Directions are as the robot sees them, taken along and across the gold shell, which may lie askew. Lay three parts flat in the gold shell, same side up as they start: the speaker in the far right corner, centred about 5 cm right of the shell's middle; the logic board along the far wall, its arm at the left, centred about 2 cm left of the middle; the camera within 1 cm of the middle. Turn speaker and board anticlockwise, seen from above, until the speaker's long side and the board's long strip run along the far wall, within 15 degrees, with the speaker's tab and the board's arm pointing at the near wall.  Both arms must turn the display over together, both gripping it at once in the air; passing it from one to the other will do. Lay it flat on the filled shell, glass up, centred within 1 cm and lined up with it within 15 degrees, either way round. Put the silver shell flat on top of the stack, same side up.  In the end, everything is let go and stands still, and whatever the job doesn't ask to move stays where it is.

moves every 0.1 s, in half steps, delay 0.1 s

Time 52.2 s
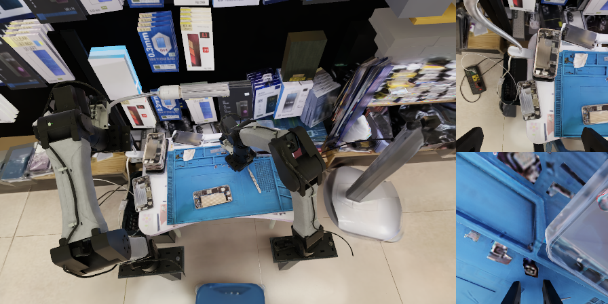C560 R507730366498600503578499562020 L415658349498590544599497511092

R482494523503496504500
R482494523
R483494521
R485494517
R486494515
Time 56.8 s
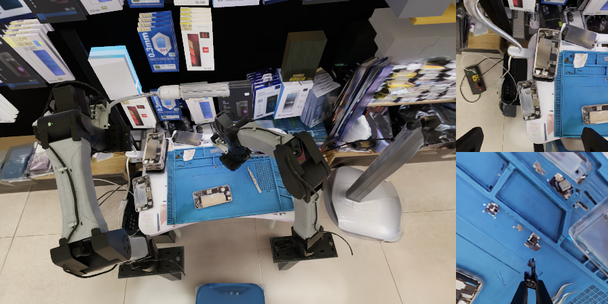C560 R500722363493599508568499574009 L415658349498590544599497511092

R476498417493446493500
R479502414493444493500
R477506415495444493500
R478506417495446493500
R491502437495460495500
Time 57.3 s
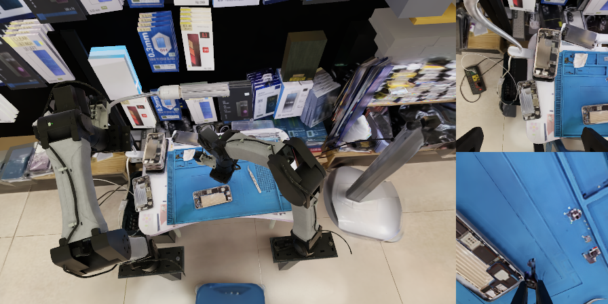C560 R489723349493600505537498593009 L415658349498590544599497511092

R495502448495466497500
R498502454495468497500
R496502452495470497500
R494502450495470497500
R501502461495478497500
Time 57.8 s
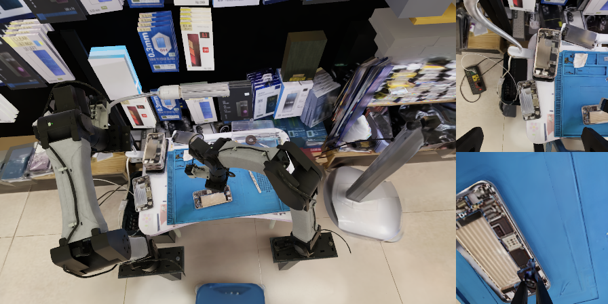C560 R485723343493600504521498598009 L415658349498590544599497511092

R507504468493482497500
R507504470493484497500
R504504467493482497500
R502506463493482497500
R502506463493480497500
